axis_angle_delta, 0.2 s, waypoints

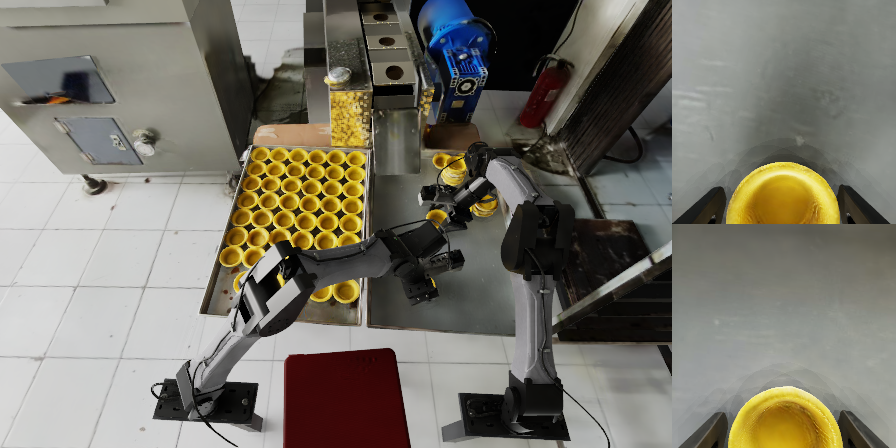R 475 -215 17, -6 50 -87, 100 10 -2, 76. L 276 -161 20, 11 -47 -87, -97 -23 0, 75. Camera -101 30 814, 57 4 -82, 5 -100 -1

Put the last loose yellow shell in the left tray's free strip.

right position: 0.0 0.0 0.0; rotation: -0.98 -0.18 0.05 0.1; gripper: 5.8
left position: 0.0 0.0 0.0; gripper: 5.8
